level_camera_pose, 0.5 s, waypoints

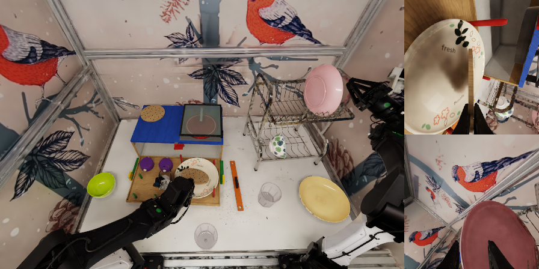R 497 358 516, -54 -20 81, 46 74 49, 31. L -53 685 323, 29 57 77, 23 -82 52, 5. Camera 797, -1 77 64, 100 1 0
R624589379446480581546574549031 L487671331529557577523418552005

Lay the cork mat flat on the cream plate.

R624590379446480581546574549032 L488672333532555578522416550005
